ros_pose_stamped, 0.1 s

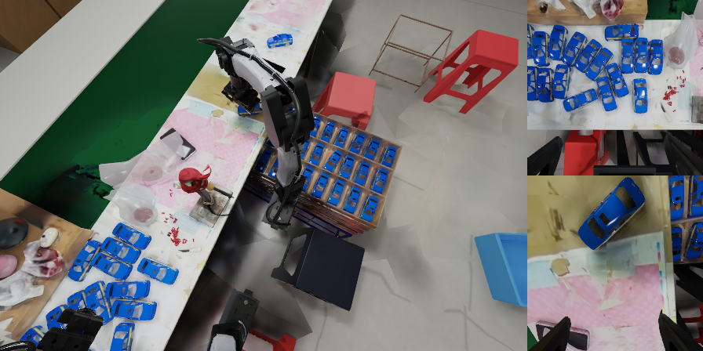R 279 -455 377, 10 -13 -99, -97 22 -13, 78. L 272 270 549, 48 -1 -88, -1 -100 1, 92. Camera 0 0 1026, 14 -33 -93, -92 -39 0
right_pose: {position: {x: 0.2793, y: -0.4548, z: 0.3768}, orientation: {x: -0.621, y: 0.780, z: -0.081, w: 0.000}}
right_gripper: {position: 0.0784}
left_pose: {position: {x: 0.2722, y: 0.2696, z: 0.5487}, orientation: {x: 0.969, y: -0.002, z: 0.248, w: 0.004}}
left_gripper: {position: 0.0918}

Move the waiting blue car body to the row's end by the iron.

right_pose: {position: {x: 0.2850, y: -0.4847, z: 0.3678}, orientation: {x: -0.521, y: 0.850, z: -0.075, w: -0.002}}
right_gripper: {position: 0.0777}
